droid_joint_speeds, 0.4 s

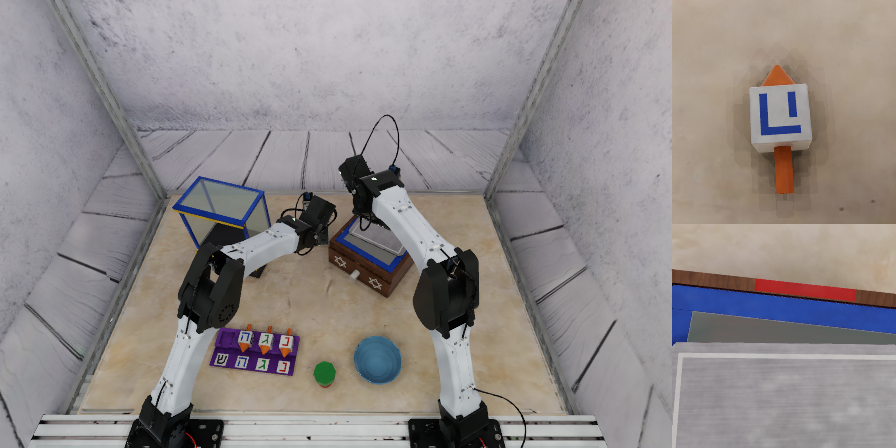R joints 26 123 123 -67 30 50, 482 -166 192, 52 -30 -80, -51 -86 0, 60. L joints -34 134 109 -29 -25 -30, 523 33 68, 68 5 -74, 7 -100 0, 58. Camera -141 -46 879, 65 0 -76, 0 -100 0

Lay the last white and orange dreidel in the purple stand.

[0.00, 0.00, 0.00, 0.00, 0.00, 0.00, 0.35, 0.00, 0.01, 0.01, -0.01, 0.00, 0.00, 0.37]
